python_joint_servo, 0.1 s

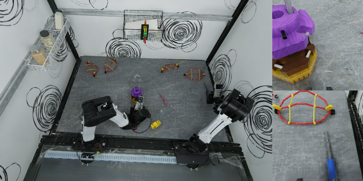R joints -42 114 40 41 -43 -23, 391 -495 50, 91 12 -40, 11 -99 -3, 35. L joints -67 109 36 33 -47 -31, 263 4 55, 89 -18 -42, -19 -98 0, 16. Camera -197 24 930, 55 1 -84, 4 -100 1
right.servo_j([-0.731, 1.995, 0.706, 0.709, -0.749, -0.406])
right.gripper.move(0.035)
left.servo_j([-1.167, 1.894, 0.633, 0.571, -0.829, -0.547])
left.gripper.move(0.016)

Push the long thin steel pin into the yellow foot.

right.servo_j([-0.652, 1.891, 0.877, 0.264, -0.602, -0.505])
